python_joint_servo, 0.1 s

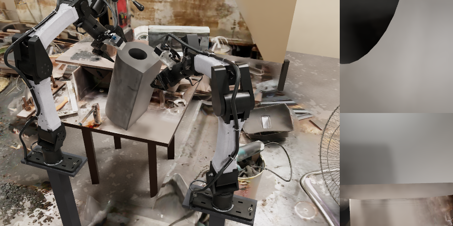R joints 34 89 75 -28 -33 -30, 302 7 241, 21 81 -55, 98 -21 6, 82. L joints -9 90 106 -75 24 104, 344 190 311, 41 -47 -78, -74 33 -58, 86. Camera -707 -382 845, 77 27 -57, 33 -95 0
right.servo_j([0.594, 1.553, 1.309, -0.482, -0.583, -0.529])
right.gripper.move(0.082)
left.servo_j([-0.150, 1.570, 1.846, -1.310, 0.420, 1.812])
left.gripper.move(0.086)

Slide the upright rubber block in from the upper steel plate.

right.servo_j([0.538, 1.528, 1.251, -0.519, -0.538, -0.580])
left.servo_j([-0.149, 1.560, 1.834, -1.313, 0.455, 1.813])
